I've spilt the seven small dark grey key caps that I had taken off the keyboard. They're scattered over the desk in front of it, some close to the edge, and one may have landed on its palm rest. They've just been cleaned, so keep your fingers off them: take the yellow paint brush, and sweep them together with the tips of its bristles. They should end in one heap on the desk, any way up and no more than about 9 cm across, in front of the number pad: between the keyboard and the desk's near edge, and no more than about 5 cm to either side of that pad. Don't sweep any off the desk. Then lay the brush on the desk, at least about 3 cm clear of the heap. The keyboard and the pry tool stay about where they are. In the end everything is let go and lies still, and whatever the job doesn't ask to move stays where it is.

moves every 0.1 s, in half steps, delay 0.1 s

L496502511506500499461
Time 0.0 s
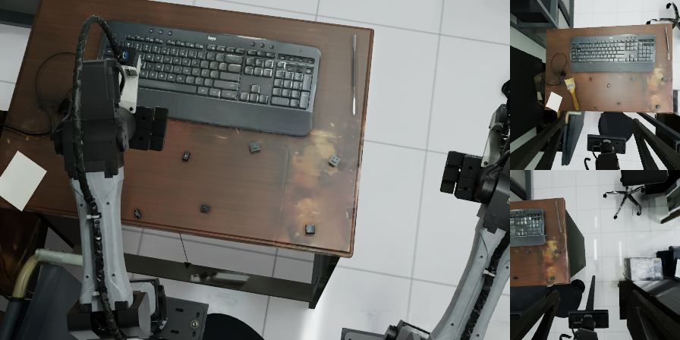C573 R586793339508589544598501479094 L449792362507588547599501484093

L492504523514498499461
L481526527518496499480
L469540527525494499500
L451562521527492499500
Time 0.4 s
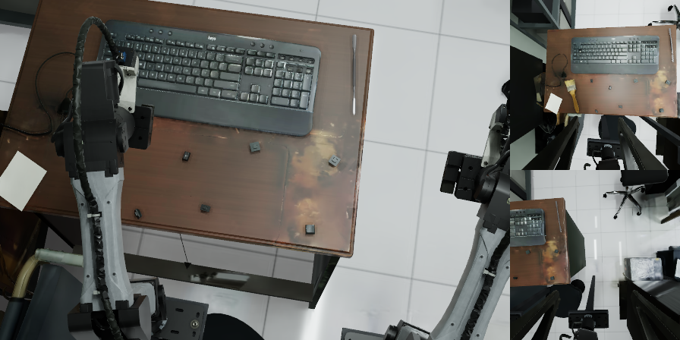C573 R586793339508589544598501479094 L446798364505587550599502487055

L443576524531490500500
L434588526530490502500
L434592528532490502500
L431588532534492504500
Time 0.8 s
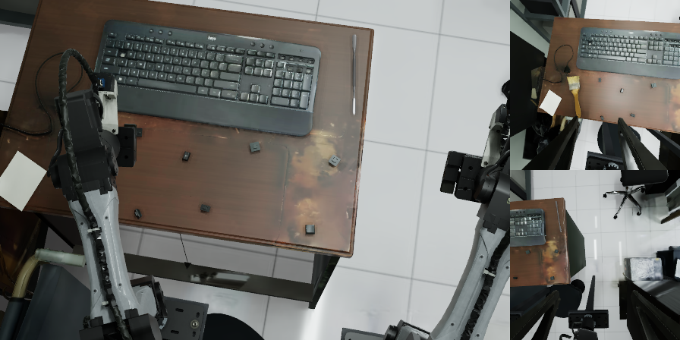C573 R586793339508589544598501479094 L435818362500584554600501498055

L429586531535492507500
L429584529535492509500
L428586527533492508500
L439576523527492507500
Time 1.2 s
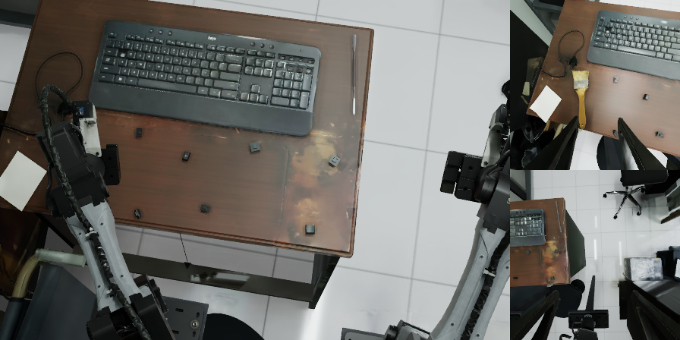C573 R586793339508589544598501479094 L424839361494580559600501508055

L446568518521494506500
L468550510512498502500
L480540500506498501500
L491516502
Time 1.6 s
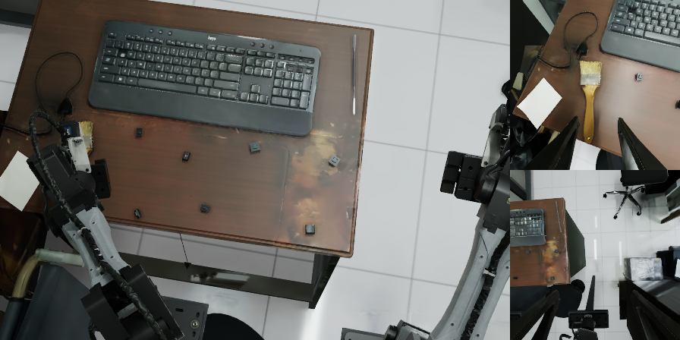C573 R586793339508589544598501479094 L418852360491579560599501514055

L497506506506504501500
L499498506506504501500
L501498506504504499500
L501498504
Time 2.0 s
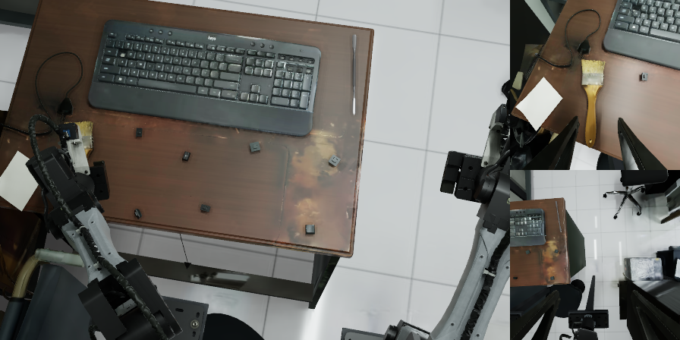C573 R586793339508589544598501479094 L417853360490579561599501514055

L504500503
L502498502
L502498502
hold
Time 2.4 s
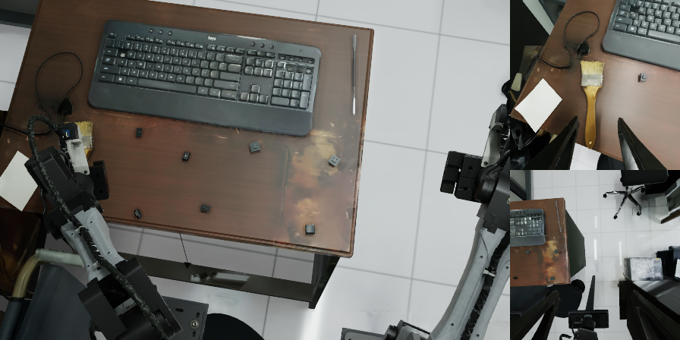C573 R586793339508589544598501479094 L417853360491578562599500513055

hold
hold
hold
L487484526525504509500
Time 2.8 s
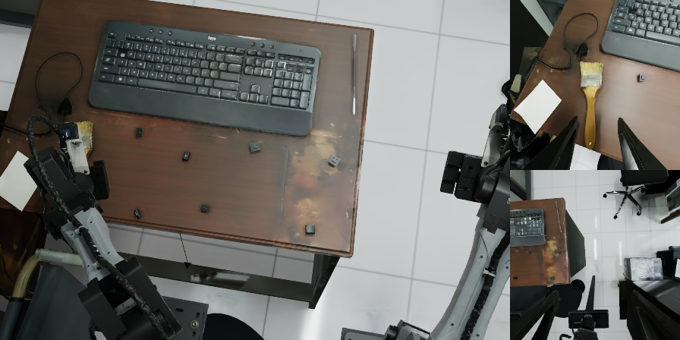C573 R586793339508589544598501479094 L417852361492578562599500513055

L474466552548506515500
L467480555557506519500
L464490552561506520500
L471514535548504515500
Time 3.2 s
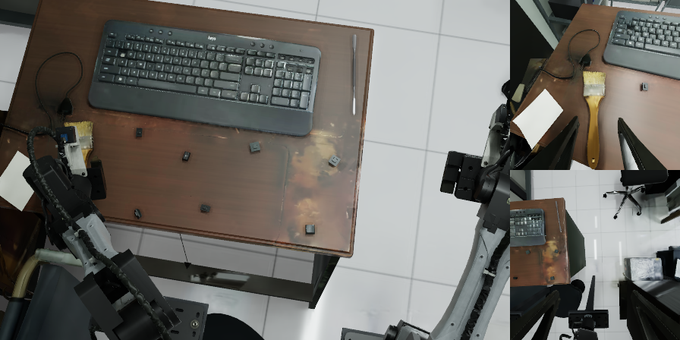C573 R586793339508589544598501479094 L414856364490565575599502512055

L475522526537500511500
L481516523524500511500
L485514517515498509500
L490516510507496503500
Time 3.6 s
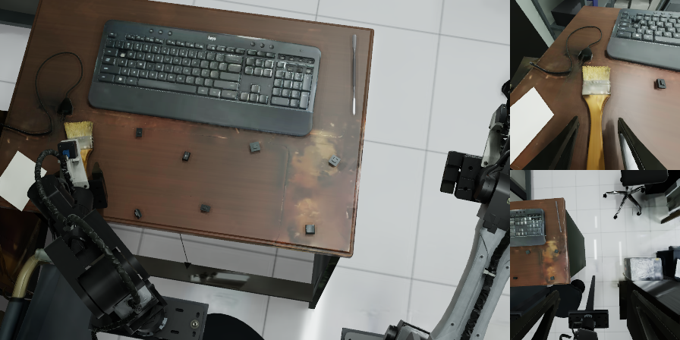C573 R586793339508589544598501479094 L413865365490559580599501511055

L498524502500496498500
L500516498
L498506500
hold
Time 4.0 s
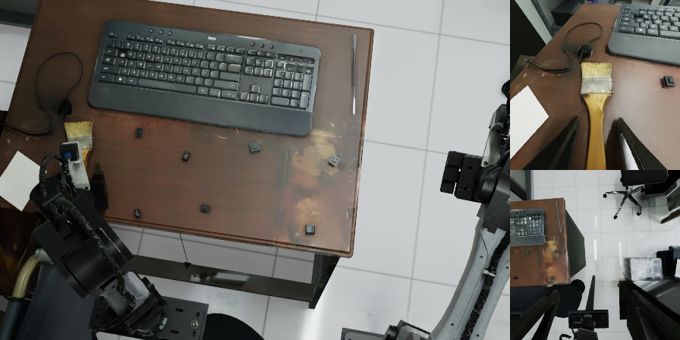C573 R586793339508589544598501479094 L413868365490559580599501511055

L498504500
L498504500
L498504500
L498504498
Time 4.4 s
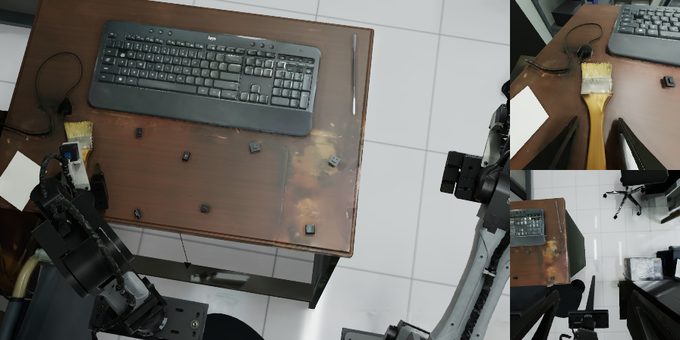C573 R586793339508589544598501479094 L413868365490559580599501512055

hold
hold
hold
hold
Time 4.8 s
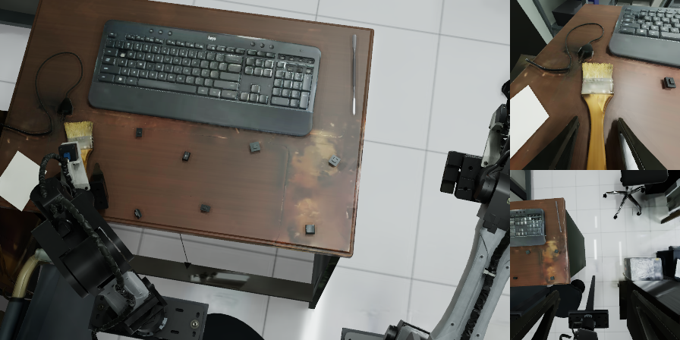C573 R586793339508589544598501479094 L413868365489559580599501513055

hold
hold
hold
L500502498500500498460
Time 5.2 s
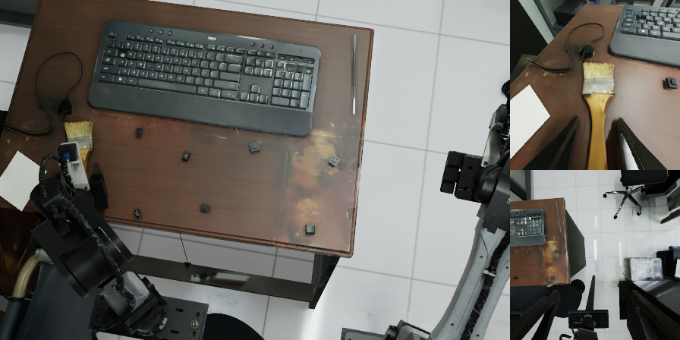C573 R586793339508589544598501479094 L413868365489559580599501513055

L500502498500500498460
L504502499498502498465
L504502499498502498480
L504504499498502498481
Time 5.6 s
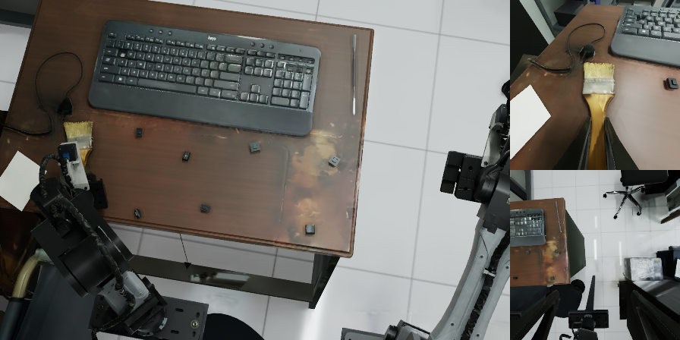C573 R586793339508589544598501479094 L412868365488558580599501514021

L504502499498502498481
L498480502503500505490
L491458506508498510490
L484446511507500520490
L476438520503502529490
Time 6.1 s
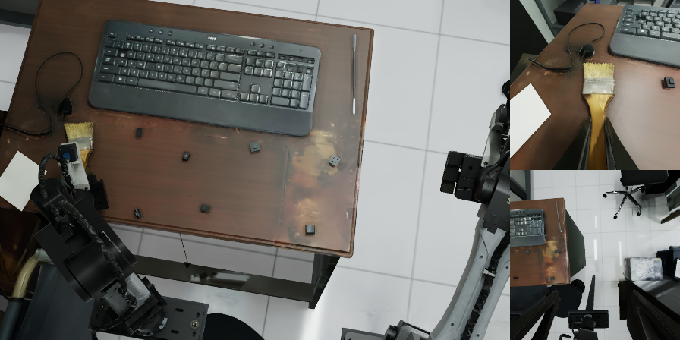C573 R586793339508589544598501479094 L413867364488559580599501514021

L473438536489514547490
L468434549476524563490
L479432559459544578490
L488436553443554587490
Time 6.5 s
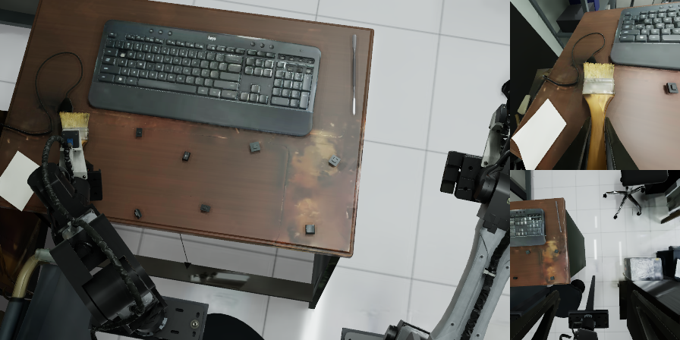C573 R586793339508589544598501479094 L410858370482563576597524503021

L505432538434566593490
L516428523429572595490
L522424504428578592490
L523420494427580588490
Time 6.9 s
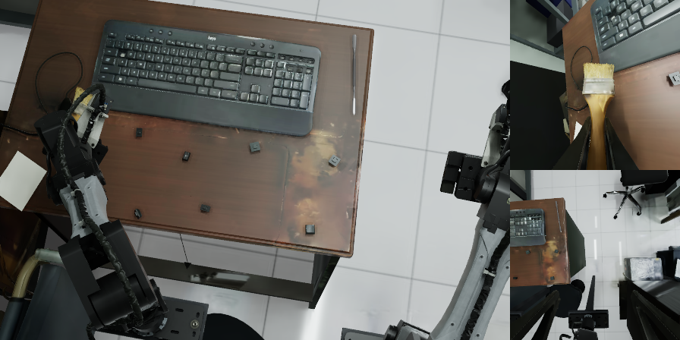C573 R586793339508589544598501479094 L413848378478577560572554457021

L526424482425582584490
L527430475422584579490
L526444468419586572490
L524456468418586566490
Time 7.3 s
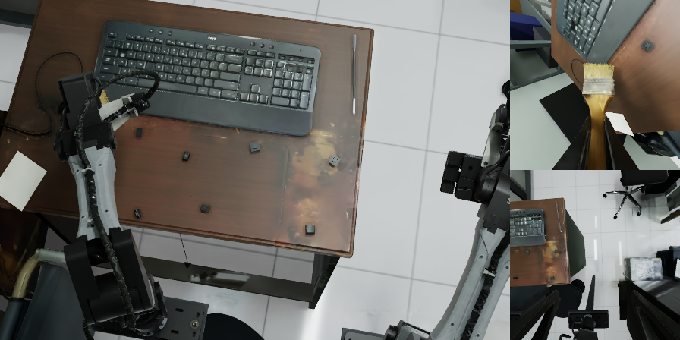C573 R586793339508589544598501479094 L420836378470585543524550417021

L519470475427578555490
L517480485434570547490
L511520496442554530490
L507556505446542518490
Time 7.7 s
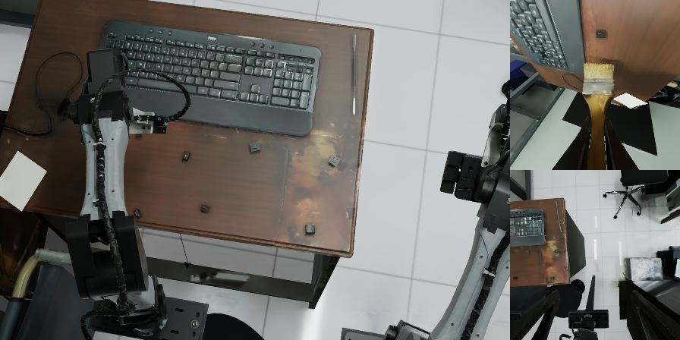C573 R586793339508589544598501479094 L424835376464590523483518403021

L506560522459526511490
L509546538475516505490
L509514549493512505490
L507496550503508505490
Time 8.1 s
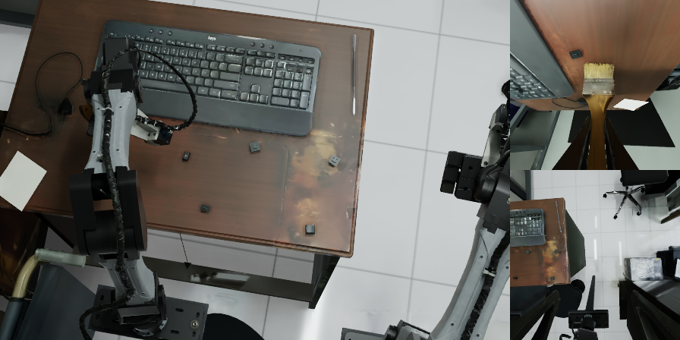C573 R586793339508589544598501479094 L425847379464593508474498404021

L504492535506506503490
L503492525506506503490
L503492519504504503490
L503492519504504503490
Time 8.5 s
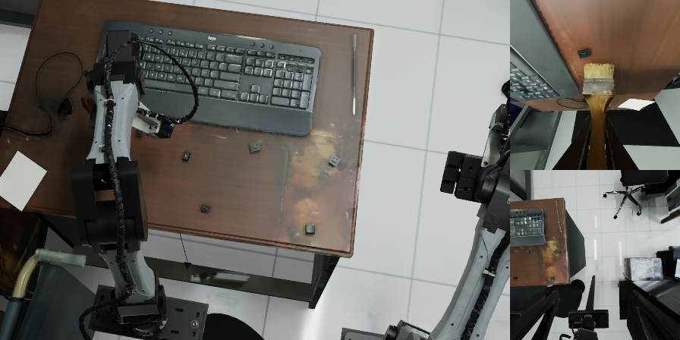C573 R586793339508589544598501479094 L426847381464593508473498404021

L503492519504504503490
L503492517504504503490
L503492515504504503490
L500492510
L499492508
